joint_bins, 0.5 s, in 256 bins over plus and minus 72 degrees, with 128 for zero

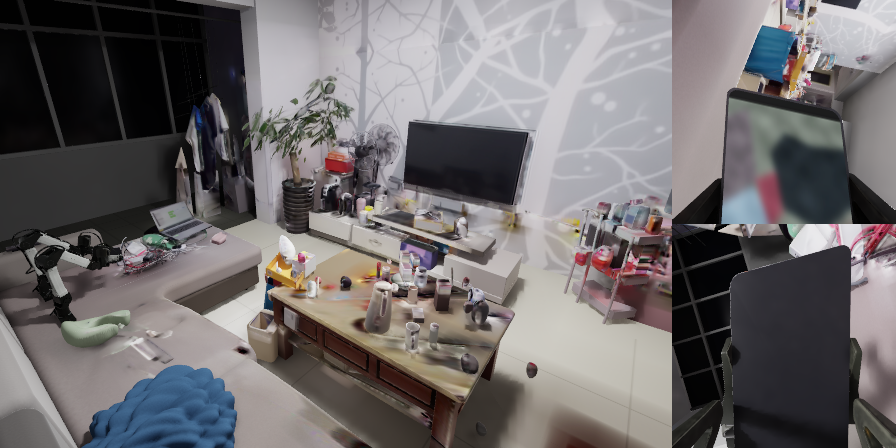R joints 15 86 41 34 -51 96, 349 26 227, 40 91 -12, -28 -1 -96, 93. L joints -7 84 39 31 41 -93, 386 42 213, 65 -74 -19, 28 0 96, 81. Camera -313 -2601 1367, 71 59 -39, 64 -77 0

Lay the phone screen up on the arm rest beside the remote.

113 115 124 111 135 109 254 144 118 134 103 127 156 107
